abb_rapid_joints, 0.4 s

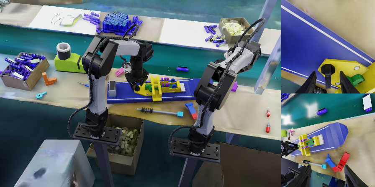R joints -29 81 72 -71 -35 -19, 281 -268 189, 41 43 -81, -2 -88 -48, 64. L joints -25 100 68 -57 0 -71, 279 92 52, 0 1 -100, 72 -69 0, 46. Camera -579 -89 970, 66 12 -74, 19 -98 0
T_ROB_R: MoveAbsJ [-29.2,81.3,72.2,-70.7,-34.8,-18.9], vmax, fine, tool0;
T_ROB_R: g_MoveTo 63.6;
T_ROB_L: MoveAbsJ [-24.8,100.2,67.8,-57.3,-0.3,-71.3], vmax, fine, tool0;
T_ROB_L: g_MoveTo 46.1;

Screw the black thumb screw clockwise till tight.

T_ROB_L: MoveAbsJ [-26.2,99.7,67.0,-56.4,-2.7,-73.5], vmax, fine, tool0;
